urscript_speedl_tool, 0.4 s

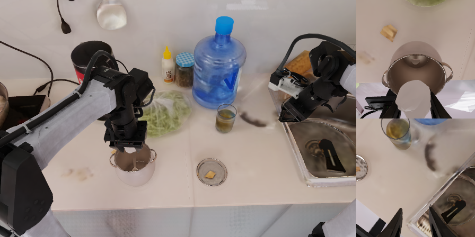R 321 552 469, -23 94 24, 72 0 69, 37. L -134 575 365, -1 100 1, 100 1 -2, 38. Camera 725, 0 77 64, 100 0 0

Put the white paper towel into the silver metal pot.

speedl(in_tool([0.000, 0.000, 0.000, 0.00, 0.00, 0.00]), a=5) # right
rq_move(153) # right
speedl(in_tool([-0.001, -0.001, 0.002, 0.00, 0.00, 0.00]), a=5) # left
rq_move(167) # left
